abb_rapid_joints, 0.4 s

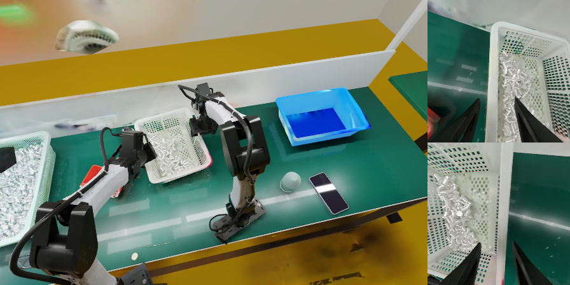R joints -12 97 70 -48 -13 0, 359 -267 101, 29 17 -94, -15 -96 -22, 49. L joints -38 107 69 -12 -8 -30, 397 -43 95, 60 -27 -75, -16 -96 22, 53. Camera -115 -46 851, 45 -28 -85, -53 -85 0
T_ROB_R: MoveAbsJ [-12.4,97.4,69.9,-48.2,-12.9,0.0], vmax, fine, tool0;
T_ROB_R: g_MoveTo 48.9;
T_ROB_L: MoveAbsJ [-37.5,106.7,68.9,-12.1,-8.2,-29.7], vmax, fine, tool0;
T_ROB_L: g_MoveTo 53.2;

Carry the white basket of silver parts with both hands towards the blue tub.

T_ROB_R: MoveAbsJ [-11.1,101.0,65.3,-40.6,-12.4,2.3], vmax, fine, tool0;
T_ROB_R: g_MoveTo 8.4;
T_ROB_L: MoveAbsJ [-37.9,111.5,67.5,-6.5,-8.3,-30.2], vmax, fine, tool0;
T_ROB_L: g_MoveTo 12.5;
